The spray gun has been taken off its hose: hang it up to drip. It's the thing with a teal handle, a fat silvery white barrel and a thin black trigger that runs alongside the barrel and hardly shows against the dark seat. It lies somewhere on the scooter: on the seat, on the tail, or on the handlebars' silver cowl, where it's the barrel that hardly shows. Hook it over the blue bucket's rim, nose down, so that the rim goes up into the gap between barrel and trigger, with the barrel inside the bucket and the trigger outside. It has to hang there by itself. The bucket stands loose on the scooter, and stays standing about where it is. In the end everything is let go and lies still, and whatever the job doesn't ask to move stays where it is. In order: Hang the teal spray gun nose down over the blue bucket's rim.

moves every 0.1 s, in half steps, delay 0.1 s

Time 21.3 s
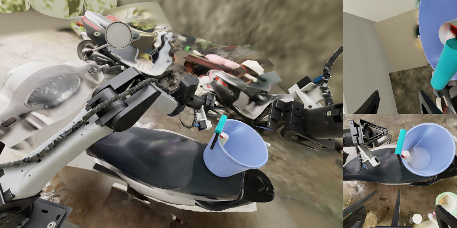C545 R581548302509588547597502477093 L582579347598494481511596527057

hold
hold
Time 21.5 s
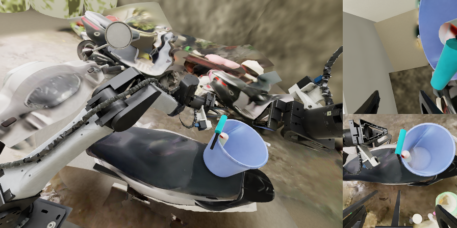C545 R581548302509588547597502477093 L582579347598494481511596527057

hold
hold
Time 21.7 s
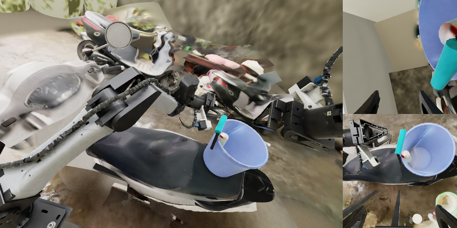C545 R581548302509588547597502477093 L582579347598494481511596527057

hold
hold
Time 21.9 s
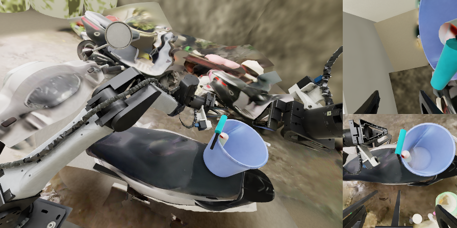C545 R581548302509588547597502477093 L582579347598494481511596527057

hold
hold
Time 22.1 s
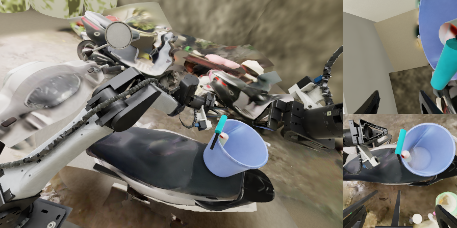C545 R581548302509588547597502477093 L582579347598494481511596527057

done
